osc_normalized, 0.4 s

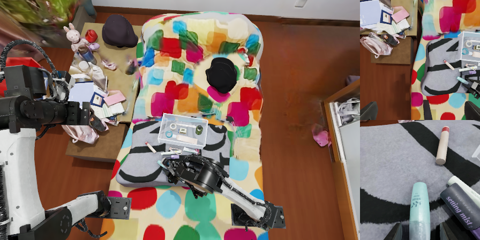R 200 80 21, 41 71 -57, 86 -51 -1, 40. L 276 352 478, 45 -1 -89, -1 -100 0, 94. Camera 26 17 1016, 41 1 -91, 5 -100 1

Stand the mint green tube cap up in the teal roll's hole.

[-0.001, -0.002, -0.002, -0.016, -0.003, -0.003, 0.80, 0.000, 0.000, 0.000, 0.000, 0.000, 0.000, -1.00]
